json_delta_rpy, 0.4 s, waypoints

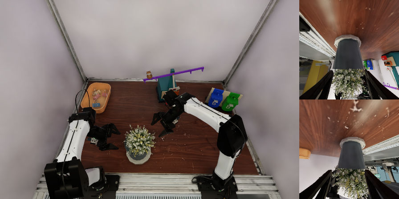R 236 11 144, -31 59 -75, -87 -50 -4, 72. L 170 218 147, 1 -66 -75, 100 -1 2, 74. Camera -147 63 894, 62 -1 -79, 0 -100 2

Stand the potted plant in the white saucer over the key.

{"right": {"position": {"x": 0.0, "y": -17.6, "z": -3.1}, "rotation": {"roll": -2.7, "pitch": 1.4, "yaw": -0.1}, "grip": 0.77}, "left": {"position": {"x": -3.3, "y": 3.8, "z": -2.5}, "rotation": {"roll": 1.4, "pitch": 1.0, "yaw": 0.2}, "grip": 0.79}}
